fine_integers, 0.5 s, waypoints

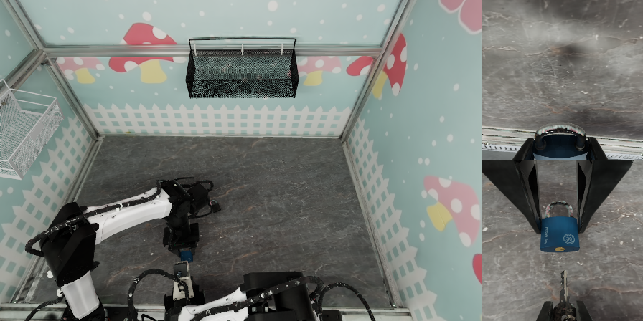R 92 43 81, 80 12 -59, 15 -99 0, 18. L 179 62 78, -30 -5 -95, 17 -99 0, 37. Camera -104 -107 893, 62 0 -78, 1 -100 1
9150,4336,8062,-27382,-2082,-13826,1758,17868,6151,7765,30684,2631,-4863,3710

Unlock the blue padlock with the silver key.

9290,4465,8284,-27245,-2054,-14068,1222,17908,6087,7842,30679,2574,-4845,3204
